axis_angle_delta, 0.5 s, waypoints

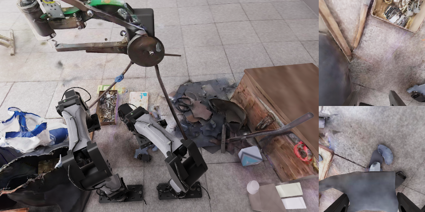R 224 11 119, 14 -10 -98, -92 -37 -9, 70. L 257 258 153, 7 3 -100, 35 -94 0, 46. Camera -108 -50 901, 55 -1 -84, -5 -100 -2

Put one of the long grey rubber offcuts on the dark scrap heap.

right position: -4.0 -13.7 2.1; rotation: -0.32 0.37 0.87 8.5; gripper: 6.4
left position: -0.1 0.0 0.7; rotation: -0.70 0.71 0.00 0.7; gripper: 4.6
